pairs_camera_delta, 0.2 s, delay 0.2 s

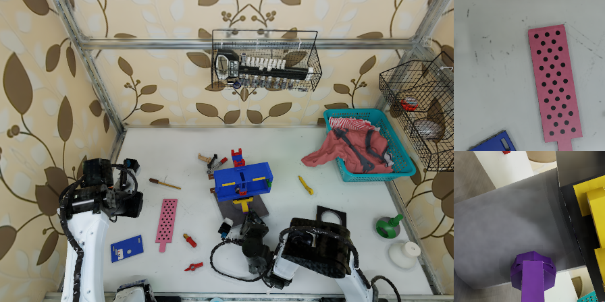R 80 215 903, -6 -69 72, 34 -69 -63, 21. L -265 149 759, 10 20 98, 99 11 -12, 26. Camera 893, -2 -63 -78

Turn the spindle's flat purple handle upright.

R: position x=-1 y=+0 z=+0 rotation rx=+0.0 ry=-0.1 rz=+0.0 grip=-16 | L: grip=-1
